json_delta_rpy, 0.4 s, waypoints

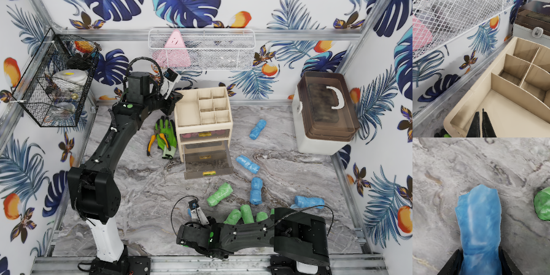R 150 41 15, 53 21 -82, 39 -92 2, 44. L 530 113 295, 63 -65 -44, -73 -68 -4, 5. Camera -86 26 944, 56 -1 -83, -1 -100 1

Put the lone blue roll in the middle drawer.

{"right": {"position": {"x": 3.3, "y": 1.1, "z": -2.0}, "rotation": {"roll": 0.0, "pitch": 0.0, "yaw": 0.5}, "grip": 0.28}, "left": {"position": {"x": -4.6, "y": 3.2, "z": -26.2}, "rotation": {"roll": 1.2, "pitch": 5.0, "yaw": 1.1}, "grip": 0.06}}
